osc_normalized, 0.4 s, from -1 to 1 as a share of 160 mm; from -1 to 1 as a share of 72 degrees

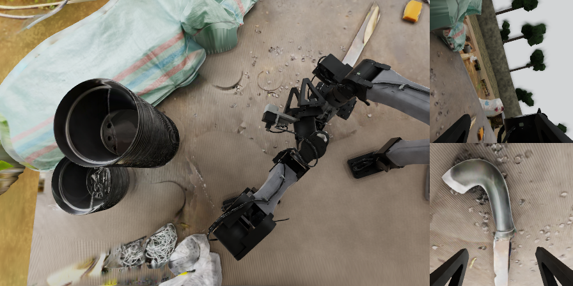R 226 -111 101, 4 5 -100, 77 64 6, 81. L 271 -12 255, 97 -22 9, -14 -22 97, 77. Camera 75 188 944, 19 10 -98, -31 -94 -16

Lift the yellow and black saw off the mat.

[-0.013, 0.048, -0.056, -0.014, 0.011, 0.079, -0.70, 0.000, -0.001, -0.002, 0.001, 0.000, 0.000, -0.66]
